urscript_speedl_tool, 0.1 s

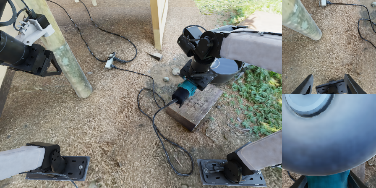R 208 420 382, 17 93 33, 72 11 -69, 60. L -273 265 300, 13 89 43, 96 0 -28, 56. Camera 600, -1 79 61, 100 2 0

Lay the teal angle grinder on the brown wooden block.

speedl(in_tool([0.073, 0.110, 0.045, -0.06, -0.03, 0.19]), a=5) # right
rq_move(203) # right
speedl(in_tool([0.000, 0.000, 0.000, 0.00, 0.00, 0.00]), a=5) # left
rq_move(100) # left
